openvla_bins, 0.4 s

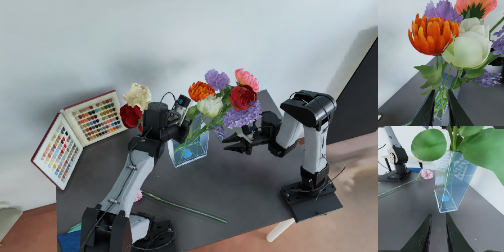R 142 72 1063, -98 20 2, -17 -87 45, 28. L -7 -20 928, 54 -31 79, 79 51 -34, 25. Camera 1001, 0 -57 -82

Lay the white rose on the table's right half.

142 90 106 120 124 149 77 136 147 135 160 142 121 67
